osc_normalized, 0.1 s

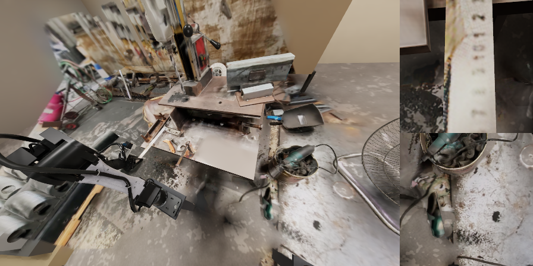R 277 -357 300, 46 -1 -89, 1 -100 1, 92. L 107 561 20, 64 -6 -77, -6 -100 2, 25. Camera 53 3 549, 49 41 -77, 42 -88 -21

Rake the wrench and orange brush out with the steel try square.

[0.000, 0.000, 0.000, 0.000, 0.000, 0.000, -1.00, 0.000, -0.003, -0.005, 0.004, 0.016, -0.003, 0.62]
